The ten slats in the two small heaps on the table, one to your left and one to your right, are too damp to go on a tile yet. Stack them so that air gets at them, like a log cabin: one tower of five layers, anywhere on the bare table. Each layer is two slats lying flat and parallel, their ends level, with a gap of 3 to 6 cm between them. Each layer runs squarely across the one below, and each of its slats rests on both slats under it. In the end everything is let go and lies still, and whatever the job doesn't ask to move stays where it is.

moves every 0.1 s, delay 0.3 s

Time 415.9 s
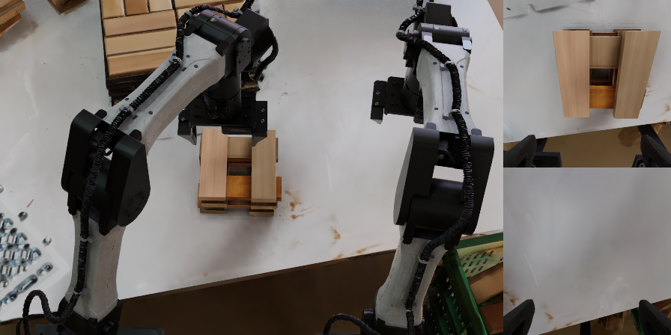C559 R573743422503599516599500485094 L494737408499600499600501499093

done
